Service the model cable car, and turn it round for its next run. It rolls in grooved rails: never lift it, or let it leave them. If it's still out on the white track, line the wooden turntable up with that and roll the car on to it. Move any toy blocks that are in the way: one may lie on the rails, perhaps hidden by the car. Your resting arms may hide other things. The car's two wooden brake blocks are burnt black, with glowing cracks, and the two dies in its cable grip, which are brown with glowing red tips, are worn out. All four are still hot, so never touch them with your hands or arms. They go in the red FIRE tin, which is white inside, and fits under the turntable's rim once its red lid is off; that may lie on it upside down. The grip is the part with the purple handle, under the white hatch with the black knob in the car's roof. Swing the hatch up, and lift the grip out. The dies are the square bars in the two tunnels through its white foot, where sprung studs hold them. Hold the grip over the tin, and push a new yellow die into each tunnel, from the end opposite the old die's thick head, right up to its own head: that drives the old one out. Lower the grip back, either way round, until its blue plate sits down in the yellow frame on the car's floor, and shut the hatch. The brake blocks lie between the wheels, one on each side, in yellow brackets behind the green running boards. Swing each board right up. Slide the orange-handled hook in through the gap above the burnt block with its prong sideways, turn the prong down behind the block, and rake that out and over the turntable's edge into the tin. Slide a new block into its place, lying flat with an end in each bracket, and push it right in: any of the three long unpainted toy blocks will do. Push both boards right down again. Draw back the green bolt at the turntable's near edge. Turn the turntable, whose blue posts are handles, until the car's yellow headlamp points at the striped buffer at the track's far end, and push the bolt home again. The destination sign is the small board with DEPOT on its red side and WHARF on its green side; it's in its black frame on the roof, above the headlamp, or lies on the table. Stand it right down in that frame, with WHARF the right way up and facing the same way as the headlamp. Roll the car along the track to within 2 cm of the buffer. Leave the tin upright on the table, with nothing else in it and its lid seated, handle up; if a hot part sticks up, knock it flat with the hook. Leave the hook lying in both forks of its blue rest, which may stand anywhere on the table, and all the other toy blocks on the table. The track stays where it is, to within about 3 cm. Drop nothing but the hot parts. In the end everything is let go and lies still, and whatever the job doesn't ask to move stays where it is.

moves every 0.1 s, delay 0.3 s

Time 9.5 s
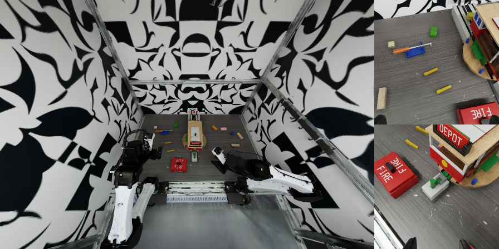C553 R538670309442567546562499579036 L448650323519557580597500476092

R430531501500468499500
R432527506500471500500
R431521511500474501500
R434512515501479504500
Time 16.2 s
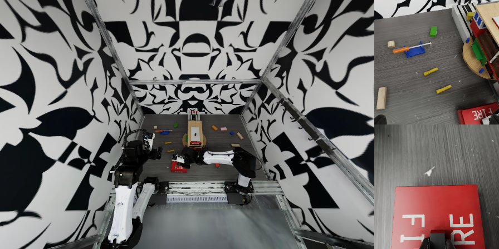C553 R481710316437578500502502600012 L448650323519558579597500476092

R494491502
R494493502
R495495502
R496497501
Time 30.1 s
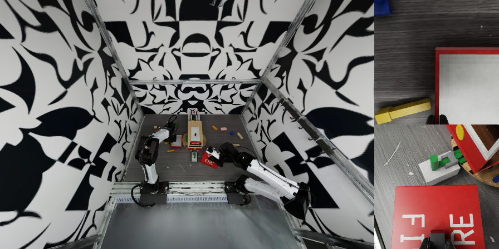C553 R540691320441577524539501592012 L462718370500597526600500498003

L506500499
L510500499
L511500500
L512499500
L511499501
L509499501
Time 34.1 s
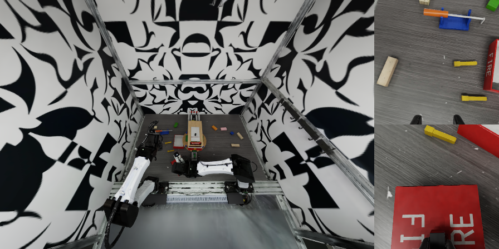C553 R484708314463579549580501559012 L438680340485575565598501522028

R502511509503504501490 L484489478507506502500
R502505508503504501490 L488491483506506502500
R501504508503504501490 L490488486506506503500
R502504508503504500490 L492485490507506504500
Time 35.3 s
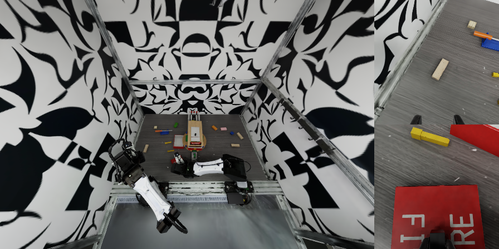C553 R483715319465576555585501553012 L415668318470561574592498540028

L502490505504504504500
L501490504504504504500
L500491503504503504500
L499492503503502504500
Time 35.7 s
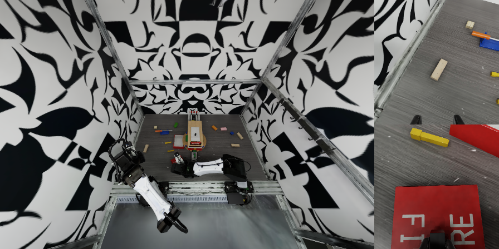C553 R483715319465576555585500553012 L415667318471560574592498538028

L498494502502500503500
L498497501
L498499500
hold
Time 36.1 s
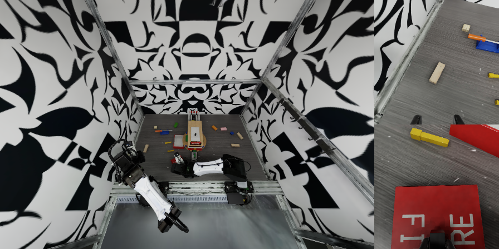C553 R483715319465576555585500553012 L416666319472558577594499535028

hold
L499502499
L499502499
hold
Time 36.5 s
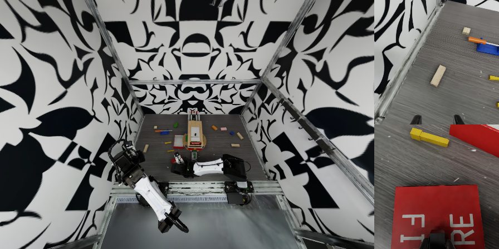C553 R483715319465576555585500553012 L416665319471556577594500535028

hold
hold
hold
R499503500
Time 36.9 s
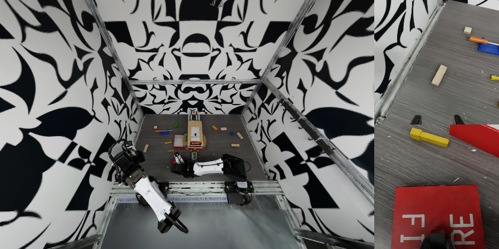C553 R483715319465576555585500553012 L415665319470557577593501536028

R498507500
R499509500
R499510500
R499506500
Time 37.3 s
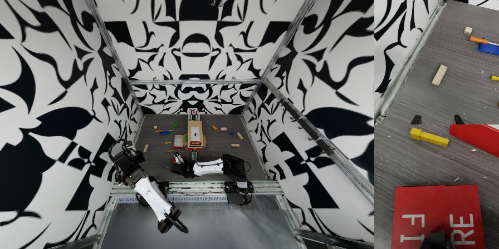C553 R483715319465576555585500553012 L415665319470557577593501536028

R498503500
R497500500
R498500500
hold
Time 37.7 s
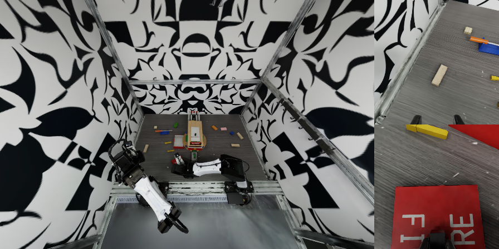C553 R483719319466576555585499553012 L415665319470557577593501536028

hold
R499500499500500500534
R499500499500500500534
R499500499500500500525
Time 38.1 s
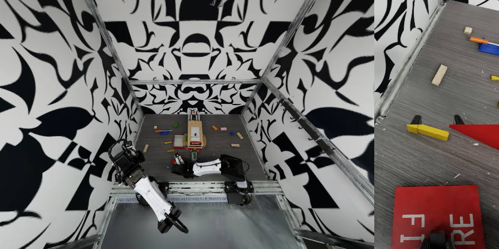C553 R483719319466576555585500553012 L415665319470557577593501536028

hold
hold
hold
hold
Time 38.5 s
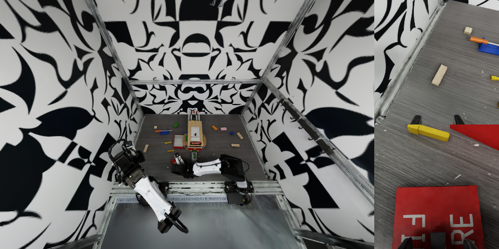C553 R483719319465576555585500553044 L415665319470557577593501536028

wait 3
R502492500500500499500
R505484500500500498500
R506479499499499496500
R505474498499499497500
R504463497499496497500
R506455496499494496500
R506437497498491498482
R505424497498488499482
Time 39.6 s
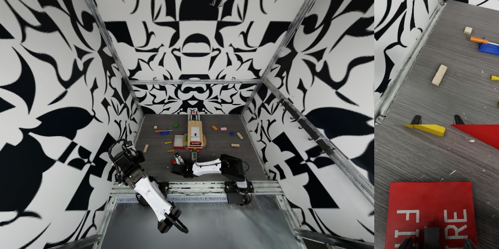C553 R485718319470578555585496553044 L415665319470557577593501536028

R507418498497485499490
R510418498497483499500
R516423497496479497500
R521428496496476496500
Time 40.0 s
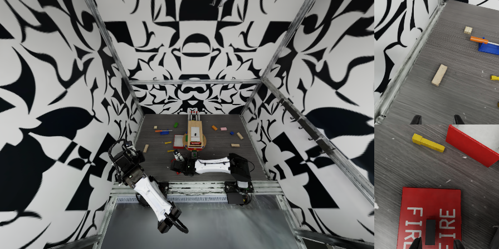C553 R484703319468579552581495558027 L415665319470557577593501536028

R525430496495470495500
R528430496495466496500
R534432497495460497500
R538435496496456499500
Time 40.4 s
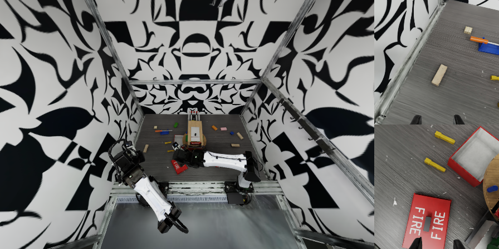C553 R486680322460580544571496571027 L415665319470557577593501536028

R545444503498453501500
R548451508500452503500
R551472517502457503500
R550488521503462503500
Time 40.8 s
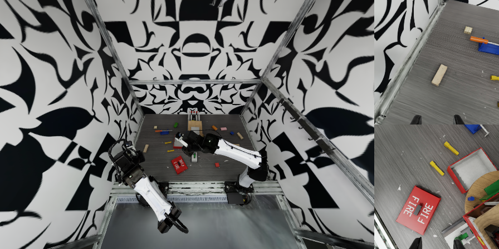C553 R494661328451583528547498588027 L415665319470557577593501536028

R542508513500469502500
R534519506498475502500
R522525495496481501500
R515524489494485501500
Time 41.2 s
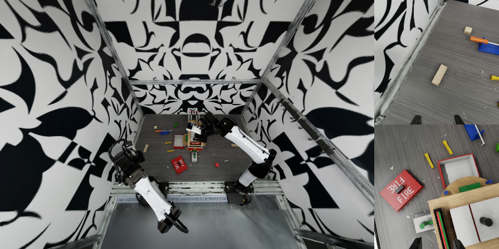C553 R511654343445583514520497598027 L415665319470557577593501536028

R506510487496489503500
R501500487497492505500
R499496487498494505500
R498495488498495505500
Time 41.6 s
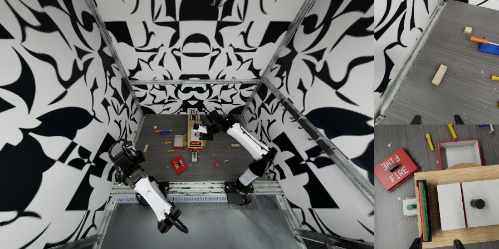C553 R520663347447585504507499600027 L415665319470557577593501536028

R498494489498496505500
R498492489498496505500
R499492491499497504500
R500492493499498503500
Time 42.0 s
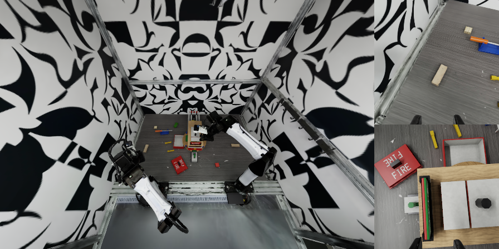C553 R520664346447585502504500600027 L415665319470557577593500536028

R501495495
R501499497
R501501498
R501502499
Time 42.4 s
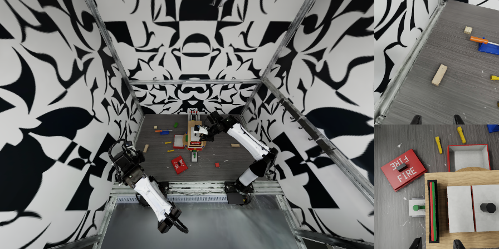C553 R519662344443582500501501600027 L415665319470557577593500536028

R501502499
hold
hold
hold
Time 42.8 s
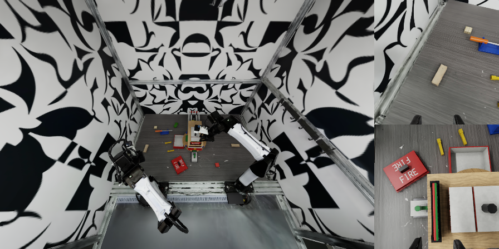C553 R519662344443582499501502600027 L415665319470557577593500536028

hold
hold
R492514501502499501500
R484528501502498501500
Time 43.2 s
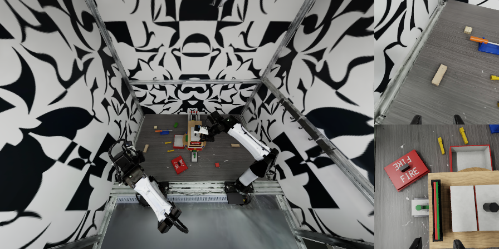C553 R520662344443582498501502600027 L415665319470557577593500536028

R484530501
R485521503503500502500
R488511507505501503500
R492509507504501502500
R493506505503501501500
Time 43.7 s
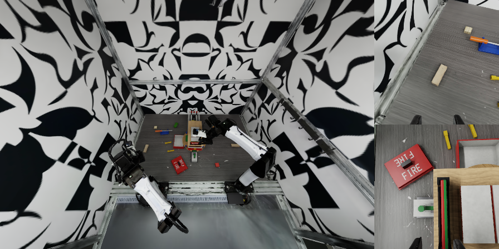C553 R518671342445583495498505600027 L415665319470557577593500536028

R494504504503501501500
R495504503
R497505502
R497503503
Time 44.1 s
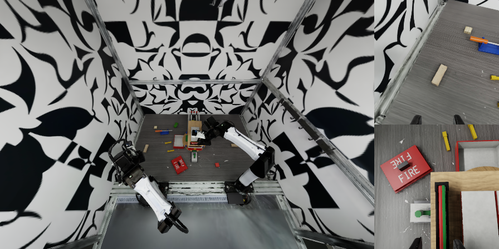C553 R516674342444582496499504600027 L415665319470557577593500536028

R497501503
R497499503
R498500503
R498500503
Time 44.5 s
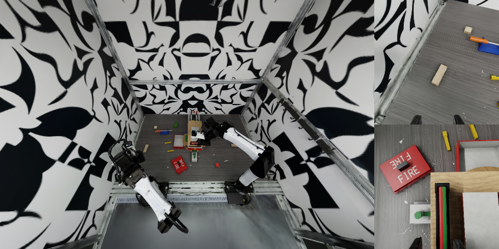C553 R516675342443582496499504600027 L415665319470557577593500536028

R498500502
hold
hold
hold
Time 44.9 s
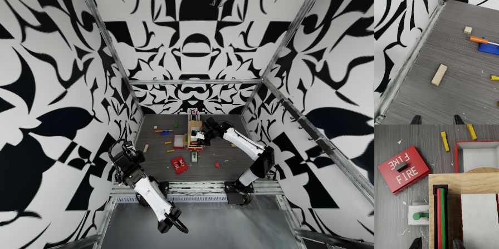C553 R515675343443582497499503600027 L415665319470557577593500536028

hold
hold
hold
hold
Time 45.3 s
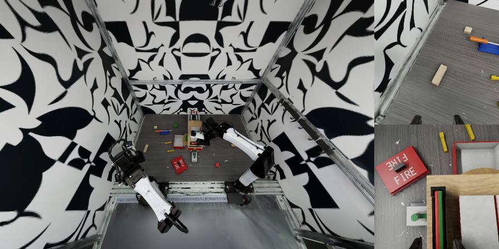C553 R515675343443582498499502600027 L415665319470557577593500536028

hold
hold
R500500500500500500473
R500500500500500500473
R500500500500500500491
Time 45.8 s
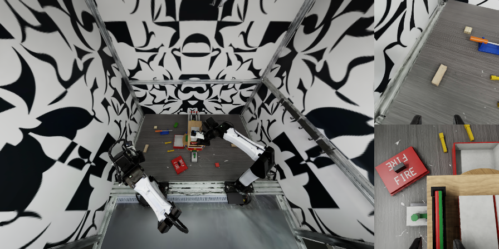C553 R515675343443582499499501600027 L415665319470557577593500536028

hold
hold
hold
hold
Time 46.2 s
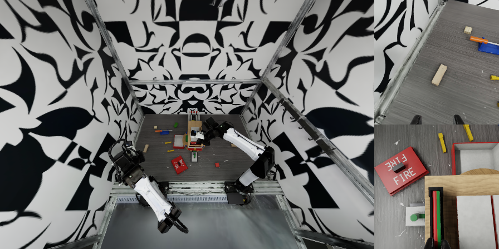C553 R515675343443582499500501600005 L415665319470557577593500536028

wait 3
R503497497498500499496
R505494494497500498496
R503485497498500499496
R500476500500500500496
R499479502
R499488502
R499498501
